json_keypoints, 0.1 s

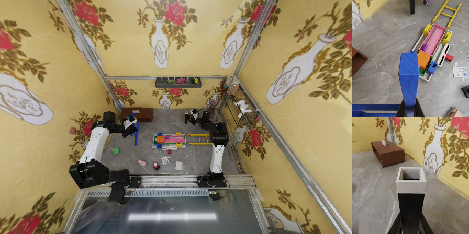R 519 -168 122, 50 85 -18, 86 -51 -1, 22. L 293 245 253, 38 -63 -67, -85 -52 0, 10. Camera -134 -53 893, 65 0 -76, 0 -100 -1
{"right": {"points": [458.5, -269.9, 143.4, 500.6, -157.7, 121.8, 536.5, -178.9, 121.5]}, "left": {"points": [246.5, 321.0, 333.5, 280.0, 237.4, 252.9, 305.2, 252.8, 252.8]}}

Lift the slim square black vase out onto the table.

{"right": {"points": [457.1, -272.2, 127.6, 507.0, -164.4, 107.8, 524.4, -174.3, 107.8]}, "left": {"points": [246.6, 321.0, 333.7, 284.2, 239.9, 253.1, 301.3, 250.3, 253.0]}}
